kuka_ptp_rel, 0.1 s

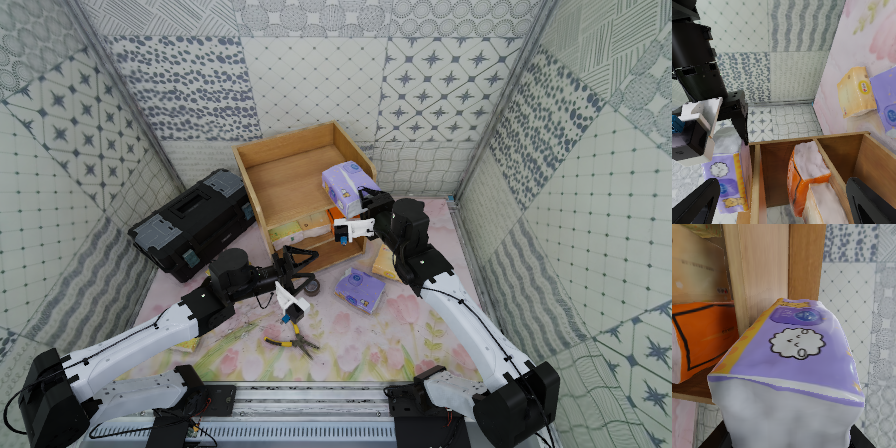R joints 23 70 65 -4 -3 -91, 383 -132 366, 89 44 -16, 14 8 99, 56. L joints -44 65 44 11 22 95, 241 -5 286, 40 -90 -15, -5 14 -99, 90. Camera -107 -65 881, 63 0 -78, 0 -100 0

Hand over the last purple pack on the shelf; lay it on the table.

R: PTP_REL {A1 -0.21, A2 -3.89, A3 -1.94, A4 -1.88, A5 -0.46, A6 -0.18}
R: GRIP(15.4)
L: PTP_REL {A1 -0.08, A2 0.04, A3 0.16, A4 -0.09, A5 -0.12, A6 -0.02}
L: GRIP(90.5)
